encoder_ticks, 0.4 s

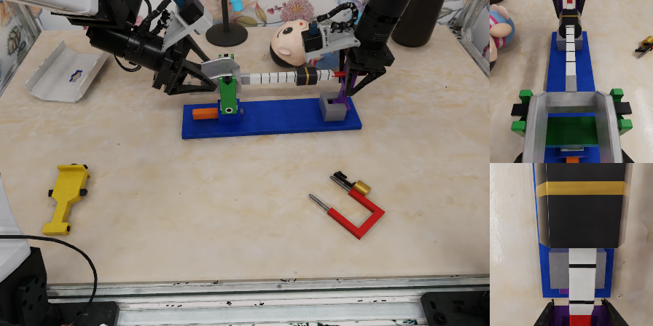R joints 15 123 106 -70 -10 -78, 404 -169 85, 0 18 -98, 100 4 0, 40. L joints -10 115 81 -36 58 67, 393 91 115, 4 -86 -51, -100 -4 0, 56. Camera -111 36 481, 63 -1 -77, -2 -100 -1
2215,3449,3249,1249,1929,1165,40,1932,3351,2968,1637,2706,2807,56

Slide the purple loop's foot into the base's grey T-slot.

2233,3456,3259,1251,1923,1178,25,1932,3351,2968,1637,2706,2807,41
